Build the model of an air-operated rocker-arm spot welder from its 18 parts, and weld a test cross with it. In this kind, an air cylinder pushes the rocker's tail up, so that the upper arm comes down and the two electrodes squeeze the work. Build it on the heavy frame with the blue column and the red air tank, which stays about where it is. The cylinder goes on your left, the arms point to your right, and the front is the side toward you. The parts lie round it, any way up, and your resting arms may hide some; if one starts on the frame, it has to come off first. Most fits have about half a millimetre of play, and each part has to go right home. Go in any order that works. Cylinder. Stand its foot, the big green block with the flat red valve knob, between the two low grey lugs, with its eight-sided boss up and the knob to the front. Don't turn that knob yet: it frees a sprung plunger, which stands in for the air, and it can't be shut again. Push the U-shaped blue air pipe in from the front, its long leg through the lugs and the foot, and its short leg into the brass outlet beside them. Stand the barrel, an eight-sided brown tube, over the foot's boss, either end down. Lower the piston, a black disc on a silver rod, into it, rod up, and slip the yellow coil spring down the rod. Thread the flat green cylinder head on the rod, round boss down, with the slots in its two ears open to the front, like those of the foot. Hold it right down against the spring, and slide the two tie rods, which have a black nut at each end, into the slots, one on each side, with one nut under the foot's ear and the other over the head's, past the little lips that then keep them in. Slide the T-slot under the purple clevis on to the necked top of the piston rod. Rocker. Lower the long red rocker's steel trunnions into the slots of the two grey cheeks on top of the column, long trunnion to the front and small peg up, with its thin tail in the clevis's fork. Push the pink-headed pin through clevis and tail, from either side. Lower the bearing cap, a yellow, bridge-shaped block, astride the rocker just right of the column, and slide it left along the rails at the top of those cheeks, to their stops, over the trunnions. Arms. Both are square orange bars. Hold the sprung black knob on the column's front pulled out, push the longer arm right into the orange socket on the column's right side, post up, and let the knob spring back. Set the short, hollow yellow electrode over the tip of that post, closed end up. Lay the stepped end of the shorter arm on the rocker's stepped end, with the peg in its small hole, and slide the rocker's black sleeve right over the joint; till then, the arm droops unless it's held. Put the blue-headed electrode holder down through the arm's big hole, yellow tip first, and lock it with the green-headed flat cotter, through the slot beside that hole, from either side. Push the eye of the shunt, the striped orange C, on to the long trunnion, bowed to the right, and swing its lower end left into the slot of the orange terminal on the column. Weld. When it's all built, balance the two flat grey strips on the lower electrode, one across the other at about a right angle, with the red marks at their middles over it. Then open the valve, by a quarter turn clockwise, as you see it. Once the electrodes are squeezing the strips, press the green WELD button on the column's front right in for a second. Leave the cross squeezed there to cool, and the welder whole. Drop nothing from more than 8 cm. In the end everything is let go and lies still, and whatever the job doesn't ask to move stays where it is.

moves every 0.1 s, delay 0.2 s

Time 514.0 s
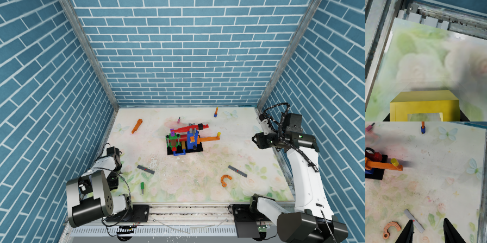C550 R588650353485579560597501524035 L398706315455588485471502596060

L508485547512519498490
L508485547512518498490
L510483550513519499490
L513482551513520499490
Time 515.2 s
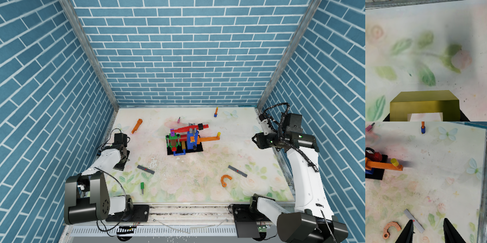C550 R588650353485579560597501524035 L409698345464590524518482597060

L523473546515520500490
L522473543514518500490
L525470545515519500490
L527468545515520501490
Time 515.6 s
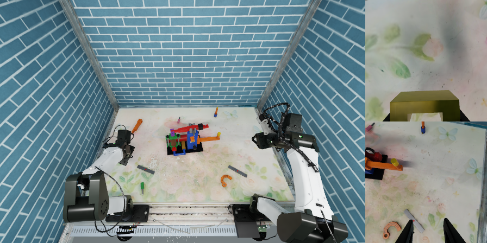C550 R588650353485579560597501524035 L415695353470589535534475591060

L525470542515518501490
L527467542516519501490
L529465542517520500490
L528465540516518500490
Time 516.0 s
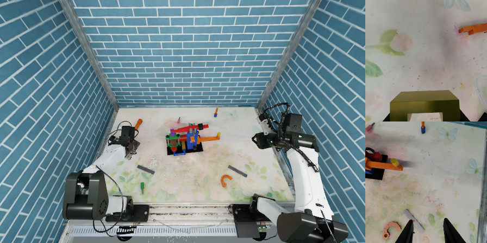C550 R588650353485579560597501524035 L423690361477586545548469582060

L531462541517519500490
L534460540518520501490
L531462537518518501490
L533459536519519500490
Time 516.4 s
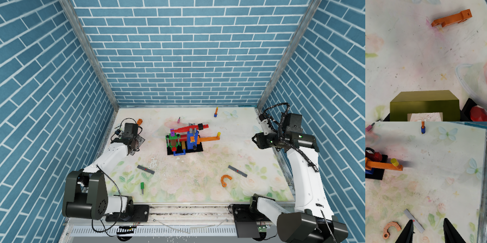C550 R588650353485579560597501524035 L430686367486583554560464571060

L535456537519519500490
L533456535519518500490
L536453534520519500490
L538452532521519500490
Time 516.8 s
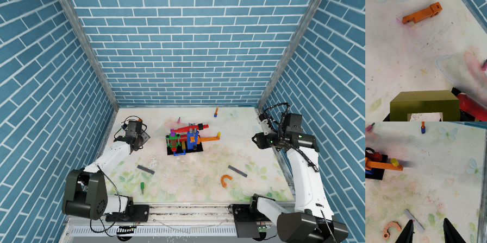C550 R588650353485579560597501524035 L439681373495579562571459557060

L536453530520518500490
L538450530521519499490
L539448529522519499490
L537449527522518499490
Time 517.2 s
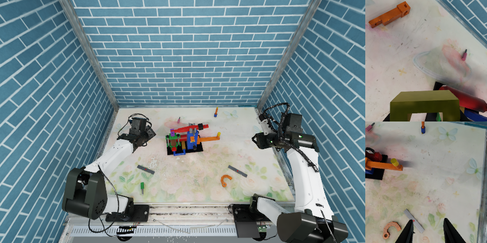C550 R588650353485579560597501524035 L450675377507573568580455540060

L540446525523518499490
L542443523524519499490
L539444522523517499490
L540441520524518498490
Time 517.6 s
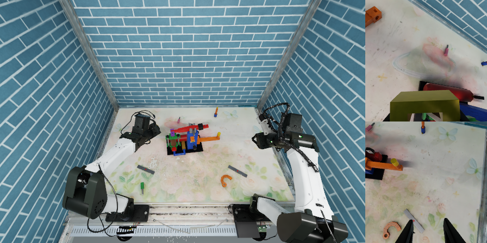C550 R588650353485579560597501524035 L459669380517567572585453523060

L541440519524518498490
L539442517524517498490
L541439514525518498490
L542437512526518497490
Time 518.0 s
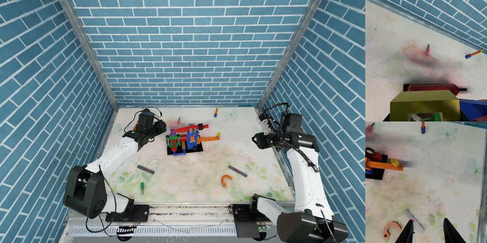C550 R588650353485579560597501524035 L468663382527561575588452507060

L539437511525517497490
L541434509526517496490
L542433507527518496490
L539435505526516496490
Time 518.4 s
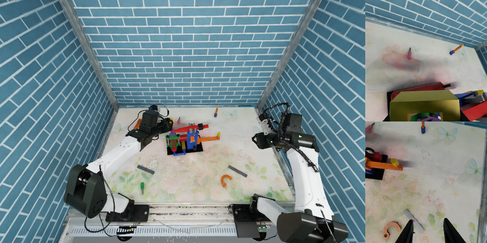C550 R588650353485579560597501524035 L478656382538553576588453489060

L540433502527517496490
L540430500527517495490
L537432499527516495490
L538430497528516494490
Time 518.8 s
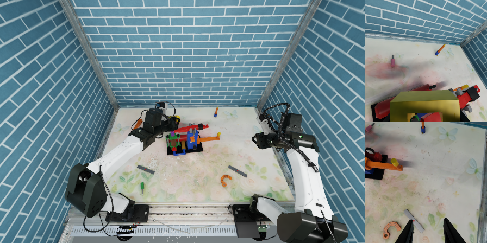C550 R588650353485579560597501524035 L488649381549545575585456472060

L538429494528517494490
L536430493527516494490
L536427490528516493490
L535426487529516492490
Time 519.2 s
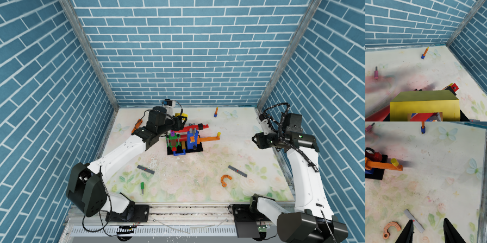C550 R588650353485579560597501524035 L499640378561536571579460453060

L533430487528515492490
L529431487528514492490
L526431487527513491490
L525431485527513491490
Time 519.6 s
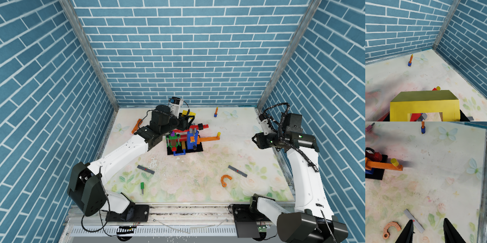C550 R588650353485579560597501524035 L507633375569528567572466440060

L525430484527513490490
L525435484527513489490
L524440485527513489490
L524445486527514489490
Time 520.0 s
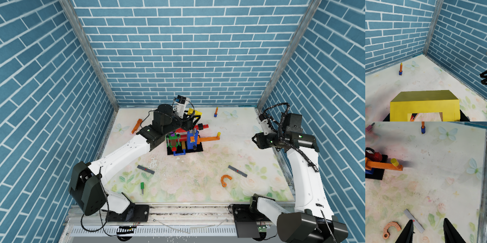C550 R588650353485579560597501524035 L514627371576520561565472429060

L524446486527514489490
L523452486526514489490
L522457486526515489490
R493497498497506503515 L520462486526515489490
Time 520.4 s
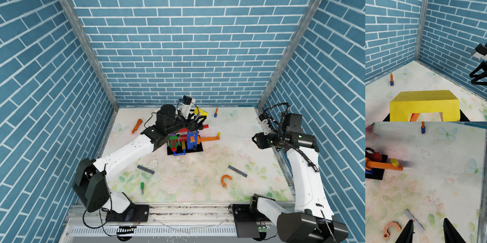C550 R588650353485579560597501524035 L521624369583512554556478420060

R486494496495513507515 L520467486526515489490
R475486495496515511509 L521476483526516490490
R469479495497515512500 L522482480527517490490
R472478495498515512500 L520484479526517491490
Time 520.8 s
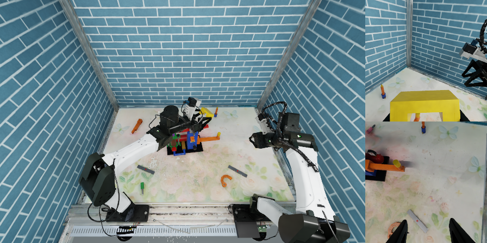C550 R583649353484579559598506519050 L528625368590504543544487411060

R472476496501514512500 L517483478527517490490
R472476497502513513500 L514482476527516489490
R469474498504511513500 L513484475528516489490
R466472498505510514500 L512487473528517489490
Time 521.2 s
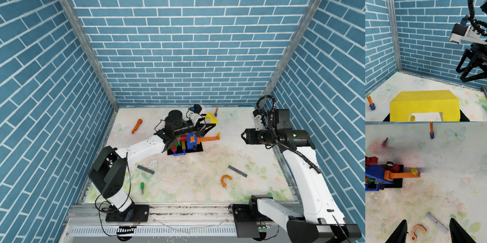C550 R573643352480578559598516512050 L533632365595500532532494405060

R465472498506510515500 L510489472528517489490
R466473500507509516500 L508489472528516489490
R479477503507509512500 L505482476524512489490
R483480502506506510500 L503482480521509490490
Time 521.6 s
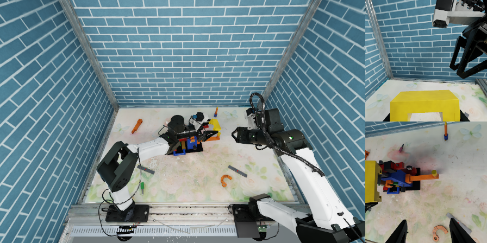C550 R560638350472574561595528510050 L538639361598495518518505402060

R484483499506503508500 L501484483517507491490
R482485497505500507500 L501488486515506493490
R484486497505500506500 L501491488513505494490
R488488498505500504500 L501490489512505494490
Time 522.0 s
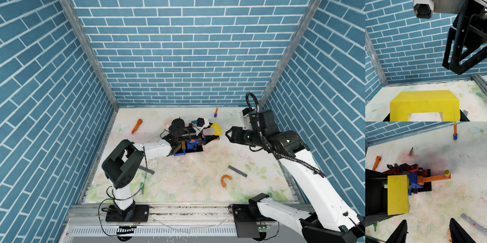C550 R553636349467571562593536509050 L539642358599492510511513401060

R490489499505500504500 L501487490512504493490
R492490500505500503500 L501486490511504493490
R493490501504501503500 L501486491511504493490
R492492500504500503500 L500485491511504493490
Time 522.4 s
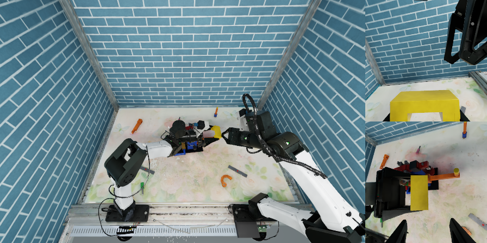C550 R548635346462570561591539512050 L540646357599494508509513401060

R492492500504500503500 L500486491511503493490
R494492502504501503500 L500484491511503493490
R497493503504502502500 L500482492511503493490
R499493504504502502500 L500479492511503493490
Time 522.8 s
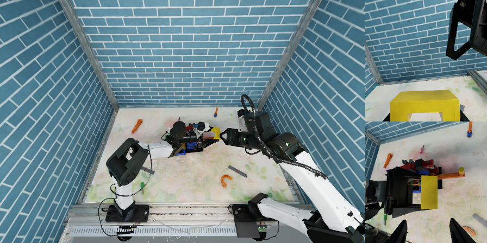C550 R545634345459569560590541514050 L540648356600494507507513401060

R500494504504502501500 L499478493512502493490
R500494504504502501500 L499478493512502493490
R500494503504502501500 L499478493511502492490
R500495503503501501500 L499479493510502493490
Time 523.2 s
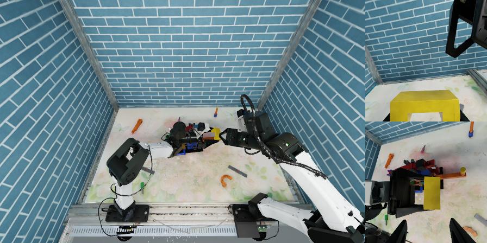C550 R545634345459568561590541514050 L540648356600494506507514401060

R500497502 L499482495508502494490
L499486497506501495490
L499489499504500497490
L500493500
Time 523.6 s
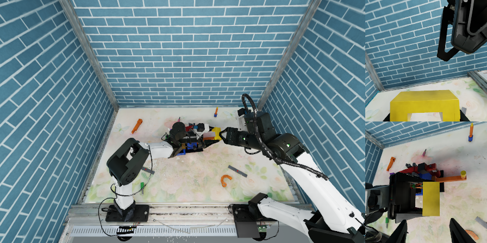C550 R545632346459566563590542514050 L541645355599490503505520402060

L500496501
L500497501
L500497501
L500497501
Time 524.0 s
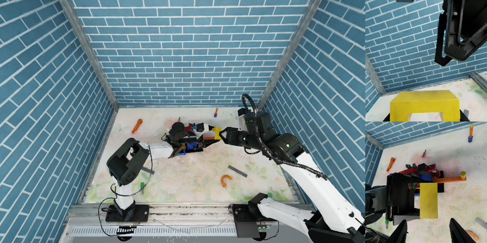C550 R545632346459566563590542514050 L540644354599488503505522403060

L500497501
L500497500
L500497500
L500497500
L500498500
L500498500
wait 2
R499504504
R498507507501501500500 L500498500
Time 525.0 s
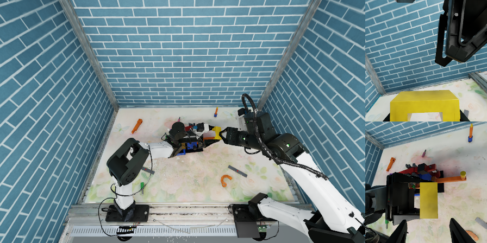C550 R545632346459566563590542514050 L540644355599488503505522403060

R496509511 L499498500
R495508513
R493506515
R493504514503500502500
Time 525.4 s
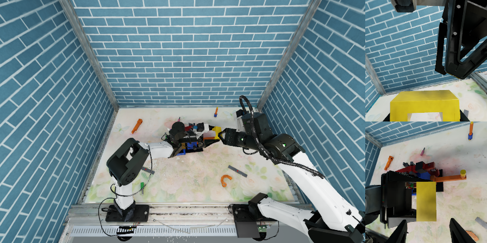C550 R544636348460567562590541513050 L540643354599488503505522403060

R493503512503500502500
R494501510503499502500
R494500510
R494501509
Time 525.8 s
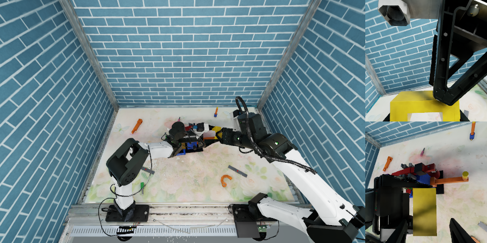C550 R543639350460567563590542514050 L540643354599488503505522403060

R494503509
R494503509
R495501507
R497498505
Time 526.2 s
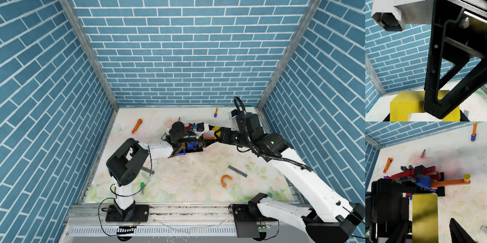C550 R541640352460566563590542514050 L540643354599488503505522403060

R498497503
R498497502
R498497502
R499498502
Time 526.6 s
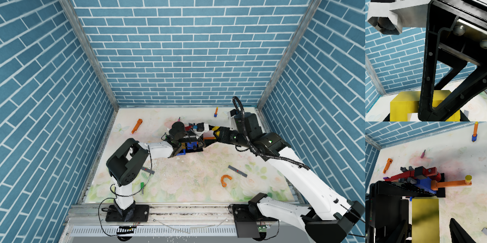C550 R541641353459566564590542514050 L540643354599488503505522403060

R499498501
R499499501
hold
R499500500500500500460
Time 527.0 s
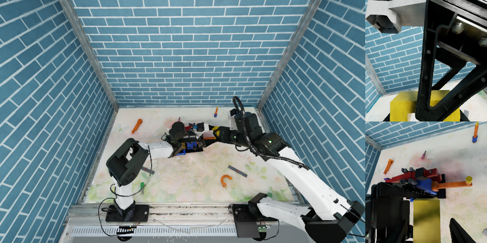C550 R541640354459565564589542514050 L540643354599488503505522403060

R500500500499500500460
R500500500499500500469
R500501500499500499471
R500501500499500499471
